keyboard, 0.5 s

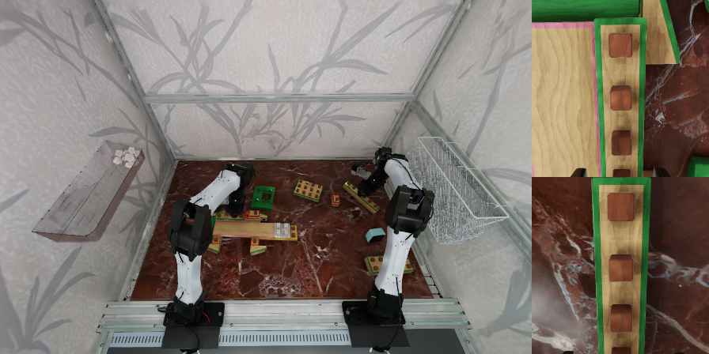R 454 823 597, -9 99 15, 83 -1 56, 56. L -136 784 466, -18 98 0, 5 1 100, 37. Camera 886, -1 77 64, 100 1 0

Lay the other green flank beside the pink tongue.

R> a2 f34 s3 k1 x1 L> x1
